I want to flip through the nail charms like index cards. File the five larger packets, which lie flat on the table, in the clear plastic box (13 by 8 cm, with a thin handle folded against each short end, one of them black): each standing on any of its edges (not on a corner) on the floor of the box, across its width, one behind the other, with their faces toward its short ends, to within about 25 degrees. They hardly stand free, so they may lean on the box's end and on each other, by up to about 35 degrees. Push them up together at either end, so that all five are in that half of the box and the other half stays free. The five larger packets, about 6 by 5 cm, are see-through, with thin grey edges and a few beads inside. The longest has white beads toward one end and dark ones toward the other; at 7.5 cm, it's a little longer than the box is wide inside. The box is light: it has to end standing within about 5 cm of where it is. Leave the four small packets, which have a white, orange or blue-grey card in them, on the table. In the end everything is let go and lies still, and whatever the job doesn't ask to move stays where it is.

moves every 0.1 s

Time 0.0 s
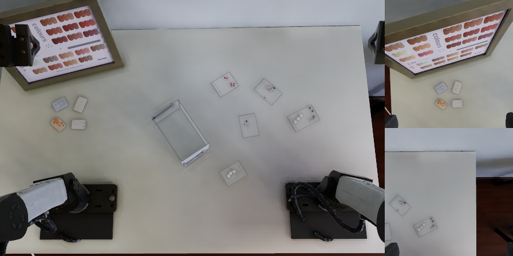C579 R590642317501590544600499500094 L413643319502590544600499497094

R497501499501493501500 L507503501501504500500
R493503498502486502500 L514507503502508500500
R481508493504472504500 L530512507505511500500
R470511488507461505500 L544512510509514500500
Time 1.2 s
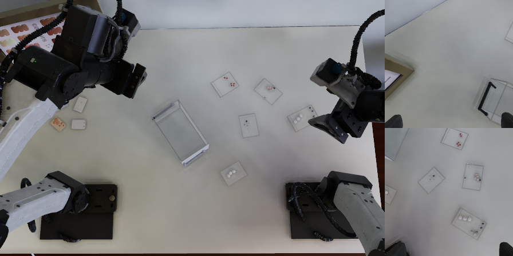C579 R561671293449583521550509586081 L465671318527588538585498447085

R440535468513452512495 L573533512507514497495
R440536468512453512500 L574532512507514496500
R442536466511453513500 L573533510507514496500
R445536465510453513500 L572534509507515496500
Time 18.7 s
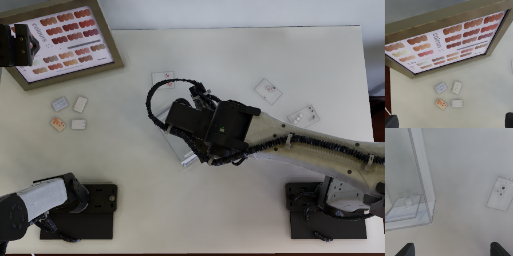C579 R514687282499598521591493540068 L413643319502590544600499497093

R548496522546521523509
R537505520542519523505
R527509518538517524500
R514512516531513520500
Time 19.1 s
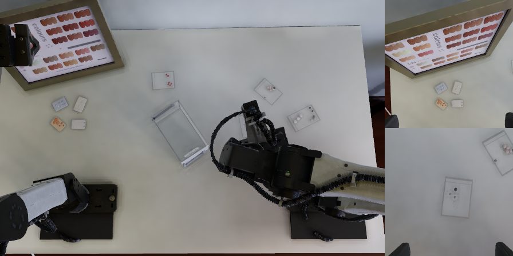C579 R533697283494585552596491526075 L413643319502590544600499497093

R506513513526510517500
R496507512520508514500
R493504510515506512500
R488494510512504511500
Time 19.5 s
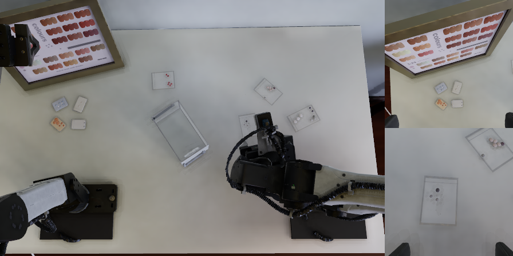C579 R538705284493577563598493520075 L413643319502590544600499497093

R488490509510503510500
R487487507508502508500
R489486506507502507500
R490487505507502506500
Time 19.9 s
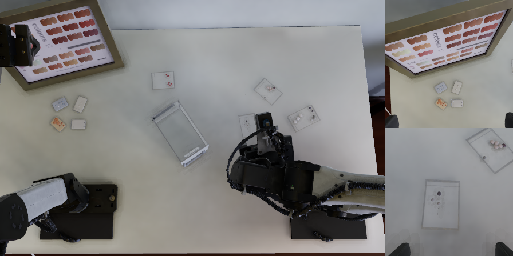C579 R537705284492576565598495519075 L413643319502590544600499497093

R490487505507501506500
R491488505506501506500
R494490505504501504500
R495492503502501503500
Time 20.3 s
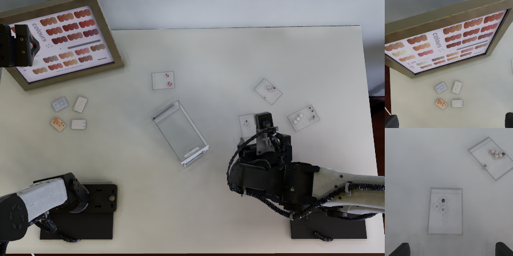C579 R536704285490572568598497518075 L413643319502590544600499497093

R496494501
R496495500
R497497500
R499498500
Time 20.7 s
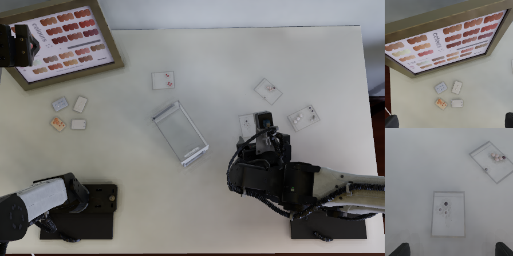C579 R535702286489571569598498517075 L413643319502590544600499497093

hold
hold
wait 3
R498503503505501501500
R496504506509501503500
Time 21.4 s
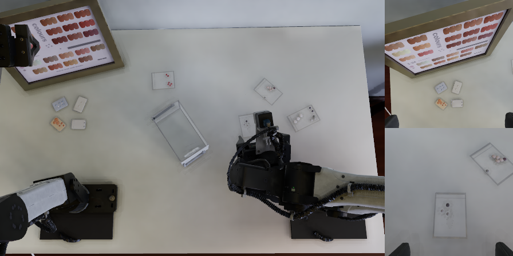C579 R534702286488570570598500517075 L413643319502590544600499497093

R492506509516502506500
R492509510520504508500
R497517507518503505500
R499521506515503504500
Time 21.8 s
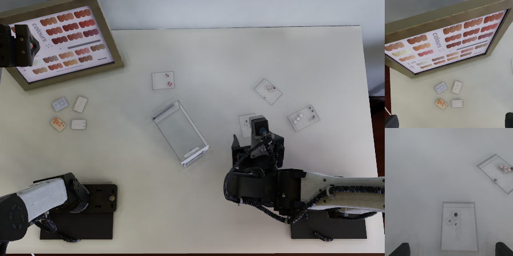C579 R532706288486559580598500518075 L413643319502590544600499497093

R503521505511502503500
R505521504507502502500
R506516503504502501500
R507514502503501500500
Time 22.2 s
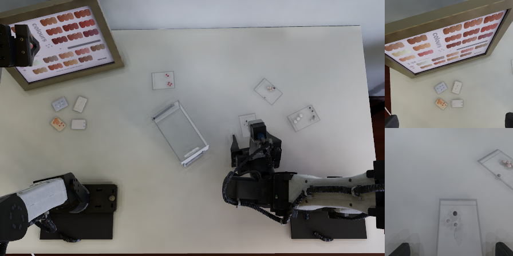C579 R531711289486554583599500517075 L413643319502590544600499497093

R508511501
R509509501
R509506501502501498500
R509505501502501497500
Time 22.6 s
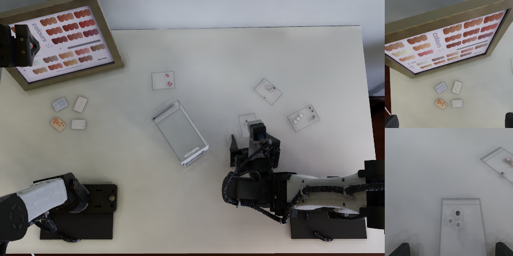C579 R531712289485553583599502516075 L413643319502590544600499497093

R510506500502501496500
R510506500501501496500
R509505500
R506503500
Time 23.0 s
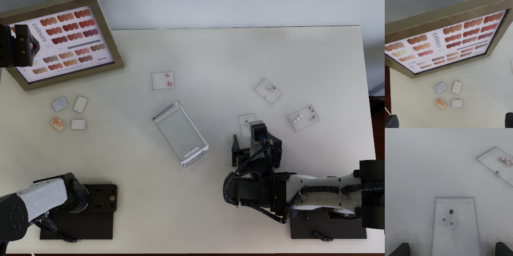C579 R533713289487553584599499516075 L413643319502590544600499497093

R504502500
R503502499
R502502499
R502502499
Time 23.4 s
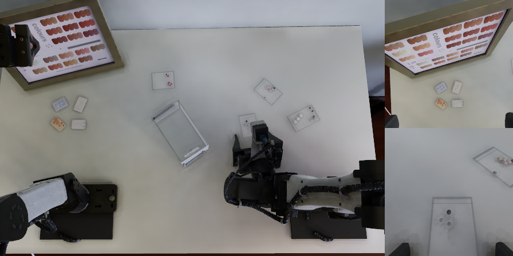C579 R533713289487552584599499515075 L413643319502590544600499497093

R501502499
R501502499
R501502499
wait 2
R500501499500499500461
R500501499500499500461
R500501500499499500479
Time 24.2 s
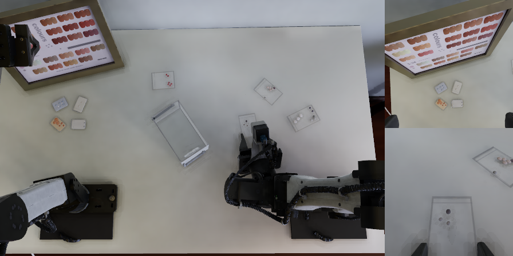C579 R533713289487552585599500515043 L413643319502590544600499497093

R500501500499500500493
R500501500499500499493
R500501500499500499494
R500501500499500500504
hold
R495493500499499502500
R491485500500499505500
R487472499500499506500
R485461500501500507500
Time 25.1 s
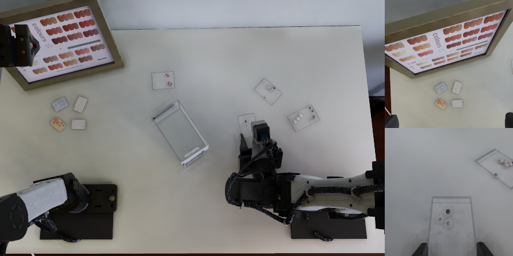C579 R532710289485552584599503516043 L413643319502590544600499497093

R484449500498500502500
R487443499495499496500
R485443493483493486500
R484447486473488478500
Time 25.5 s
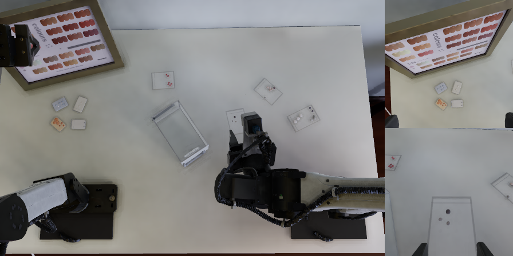C579 R523692288481559578598505520043 L413643319502590544600499497093

R480457477461482472500
R477467468453477469500
R472479468452477471500
R468483470454479476500
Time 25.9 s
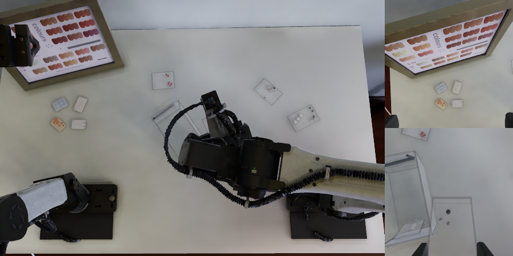C579 R509678283487588546593494537043 L413643319502590544600499497093

R468488476459482482500
R470491480464485486500
R478499485470488489500
R483503488475490491500
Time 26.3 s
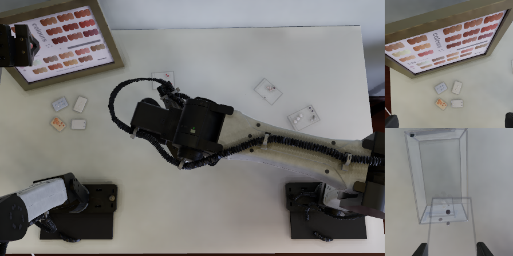C579 R496677280496599513586496551043 L413643319502590544600499497093

R492506492481493493500
R497507495485496495500
R501502496490498497500
R501498497494499499500
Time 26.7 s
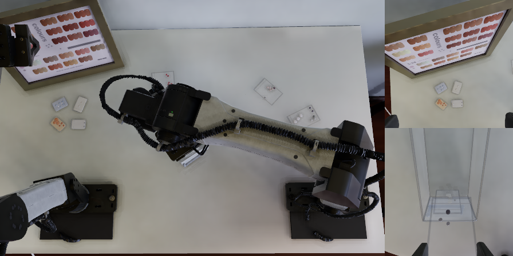C579 R494681279502600500583498556043 L413643319502590544600499497093

R500495498497499500500
R499494500
R499494500
R499494500
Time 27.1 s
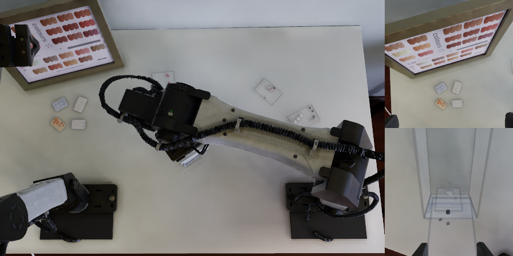C579 R494680279502600499582499557043 L413643319502590544600499497093

R499496501
hold
hold
hold
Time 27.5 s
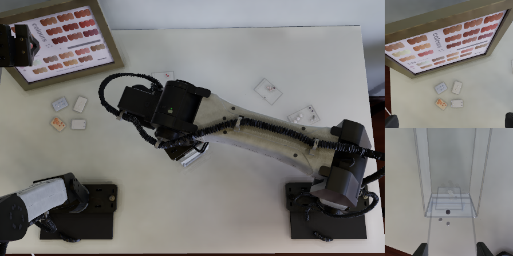C579 R494680279502600498583499556043 L413643319502590544600499497093

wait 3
R500508500498500500500
R499516499496500499500
R500527498492500496500
R500538496489500494500
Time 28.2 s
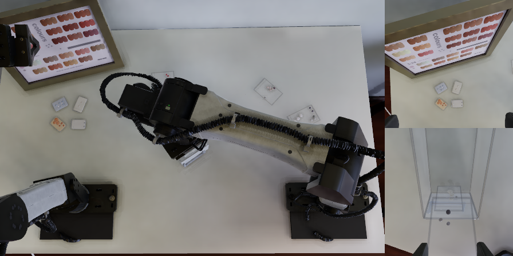C579 R495683279505600493583500556043 L413643319502590544600499497093

R499541496488500494500
R499538496489500495500
R498532497491500497500
R498529497493500498500
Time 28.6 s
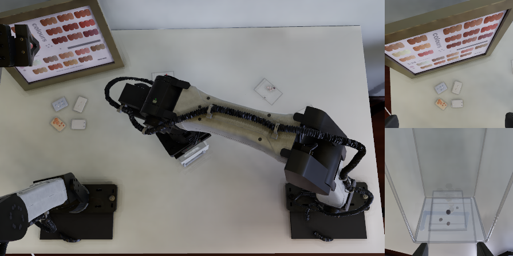C579 R495693278513598483583499555043 L413643319502590544600499497093

R500525496495500498500
R501523495496500498500
R502518495
R503515495
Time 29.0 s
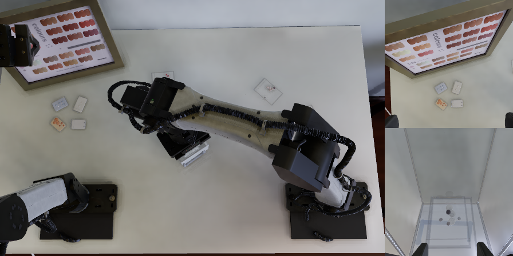C579 R496698277515597479583499555043 L413643319502590544600499497093

R503512496
R501509497
R500506497
R500505498
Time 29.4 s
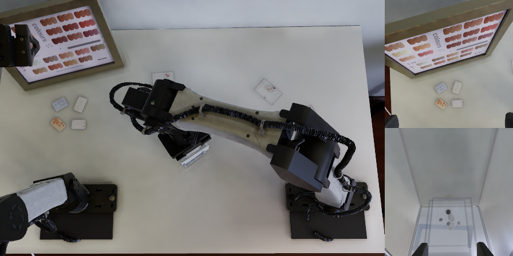C579 R496699277515597479583499555043 L413643319502590544600499497093

R501505497499500500514
R501505497499500500512
R501504498500500500507
R500503498
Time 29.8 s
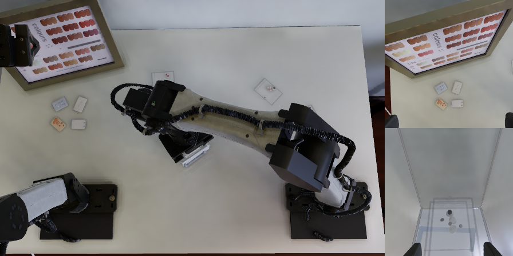C579 R496701277515596478583499555054 L413643319502590544600499497093

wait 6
R499498502
R499497502
R497495504501500501500
R496493505
R494485507502500502500
R493477509503500502500
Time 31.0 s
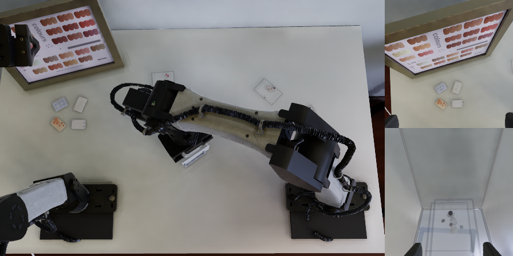C579 R495700277514597479583500555053 L413643319502590544600499497093

R492462513509499507500
R496452515514497510500
R518456527523493517506
R536460539530488524506
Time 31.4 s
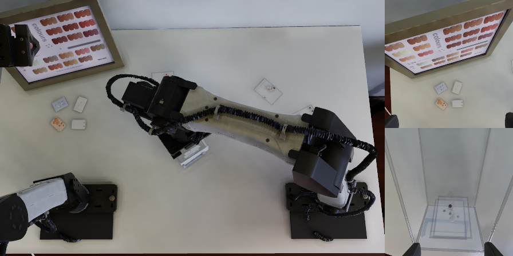C579 R497691280503599489581503558057 L413643319502590544600499497093

R555475545532487525510
R555486553531487526507
R549495555531486525509
R545497552531484524506
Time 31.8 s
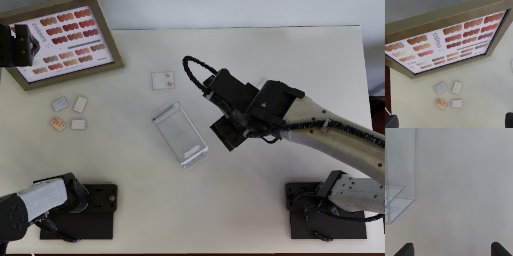C579 R522691290483598510576506565069 L413643319502590544600499497093

R544497552532485524509
R544495551532485524506
R540496548531486523500
R535495546531487520500
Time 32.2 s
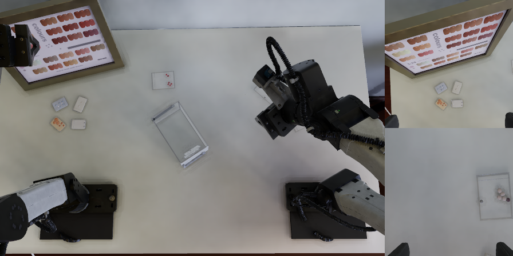C579 R544698302466589530575506566076 L413643319502590544600499497093

R526496540529488517500
R521495536528489515500
R512496527523490512500
R506498520519492509500
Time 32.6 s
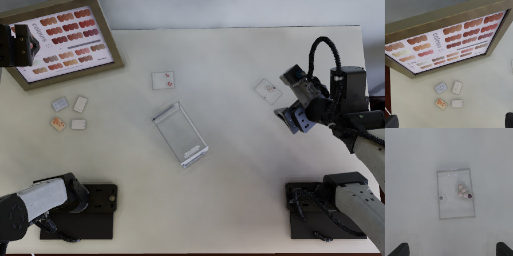C579 R555704307456580541574506567076 L413643319502590544600499497093

R497493516515492507500
R495489515512494505500
R494484516511495504500
R495484515510496503500
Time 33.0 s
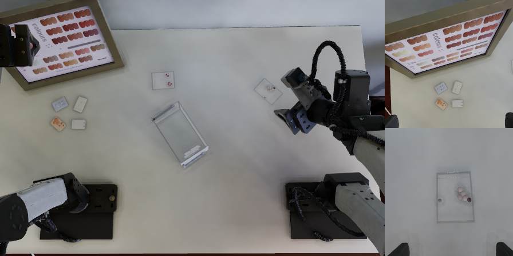C579 R555705308452576543571505570076 L413643319502590544600499497093

R496486513508497502500
R497487512508497502500
R497488511507498502500
R498490509505499502500
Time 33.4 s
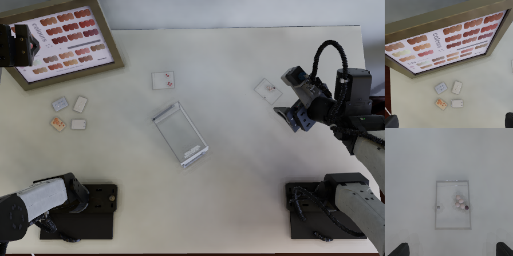C579 R555704309450573546569503572076 L413643319502590544600499497093

R499493506503499501500
R500495504
R500496504
R500496503
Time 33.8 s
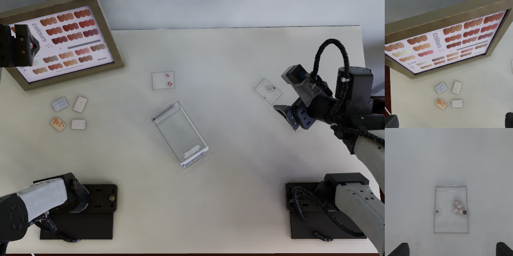C579 R554702311449572547569502573076 L413643319502590544600499497093

R500498502
hold
hold
hold
R497501504504500503500
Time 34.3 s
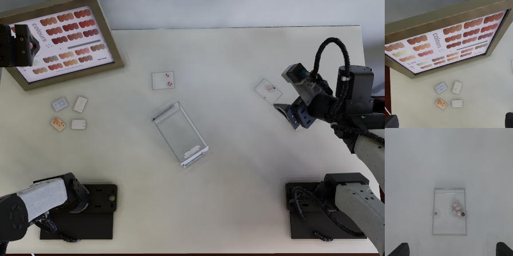C579 R554702311448571548569501573076 L413643319502590544600499497093

R494502508508500506500
R492503512514500509500
R492507512517501512500
R494515507512501511500
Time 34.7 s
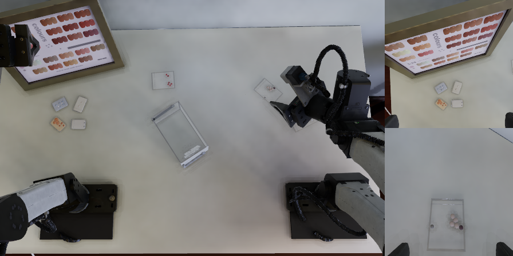C579 R552705314443562554568499573076 L413643319502590544600499497093

R496519504509502509500
R496517502506501506500
R497515500504501504500
R498510499502501503500
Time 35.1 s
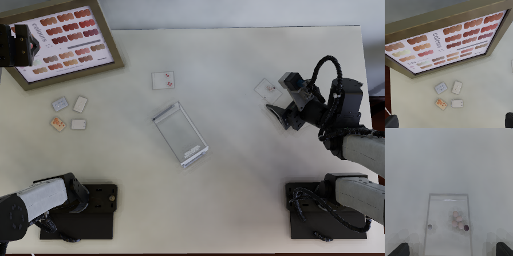C579 R551712314441559555568500573076 L413643319502590544600499497093

R499510496500501502500
R499508494
R499507493
R499505492
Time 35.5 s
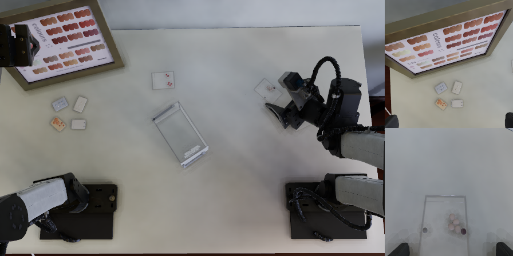C579 R551713315441557557568499573076 L413643319502590544600499497093

R499506491498501502500
R499506491497501502500
R499507490497501502500
R499505492497501502500
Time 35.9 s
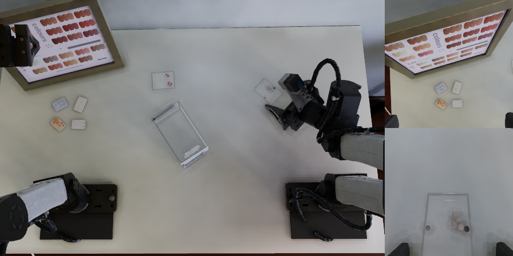C579 R551713314440557557569500573076 L413643319502590544600499497093

R500504495
R500504496
R500503497
R500503497
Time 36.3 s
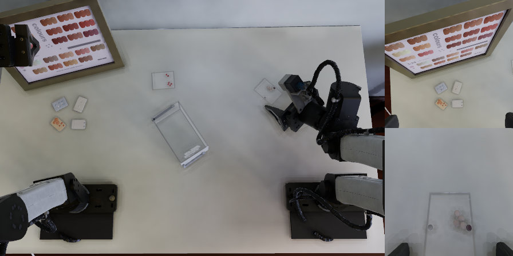C579 R551713314440556557569501572076 L413643319502590544600499497093

R500503497
R500503497
R500503497
R500503497
R500503497
R501503498
R501503498
R501503498
R500503498498500499461
R500503498498500499461
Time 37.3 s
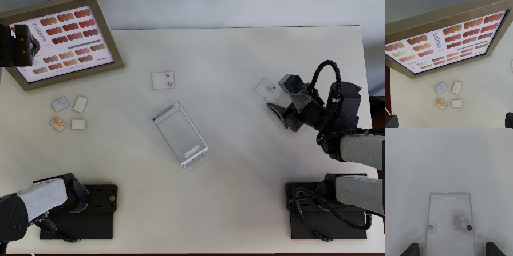C579 R551713314440556557569501572058 L413643319502590544600499497093

R501503498498500499479
R502503498499501499493
R501502499499500499494
R501502499499500499494
R501502499499500499504
R501502499
R500491503503500499500
R500481507506500499500
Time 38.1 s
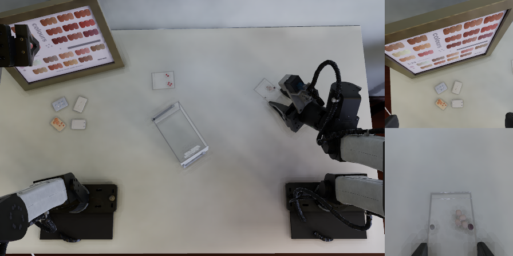C579 R551713313440557556569502572043 L413643319502590544600499497093

R496467507508500499500
R493456509510499500500
R483447504506499499500
R476446498499500498500
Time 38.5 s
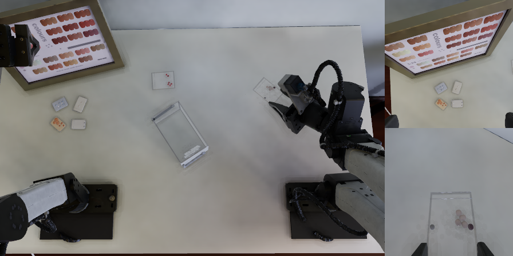C579 R548704311439556556567499574043 L413643319502590544600499497093

R472451487487506492500
R474460477477514487500
R476467469472521482500
R481470466471526478500
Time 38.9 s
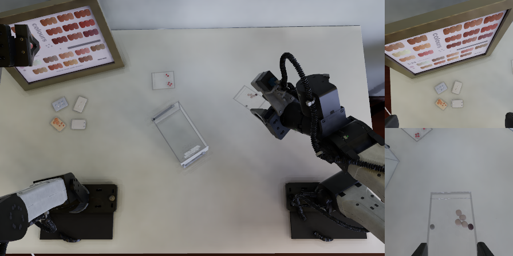C579 R533690300448574542567505574043 L413643319502590544600499497093

R475468467475525477500
R468464471479522478500
R458464473483519480500
R451464474484516482500
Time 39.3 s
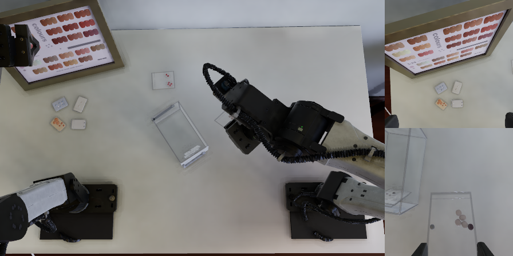C579 R519681287475594523575504566043 L413643319502590544600499497093

R448469477486514485500
R447476478486513487500
R454489483488511489500
R458497486488509491500
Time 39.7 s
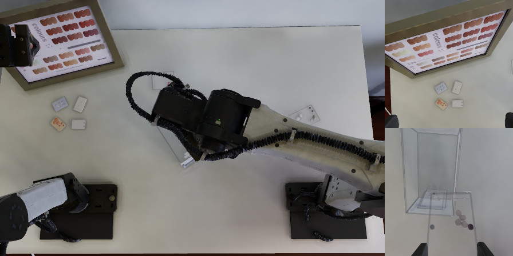C579 R501676281492599511580500560043 L413643319502590544600499497093

R472505490490507494500
R481509494492506496500
R489505495495504499500
R488499497498502502500
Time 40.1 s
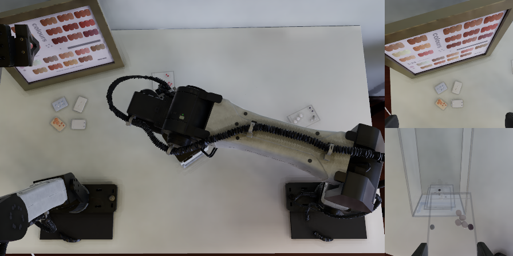C579 R498679279503600504583496556043 L413643319502590544600499497093

R487495499500501505500
R486494500500501506500
R485495501501501506500
R485495501501501506500
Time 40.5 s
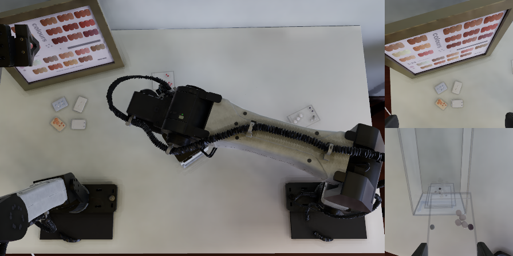C579 R498679279502600503584497555043 L413643319502590544600499497093

R486496501501500505500
R489498501501500504500
R492500501
R494501502
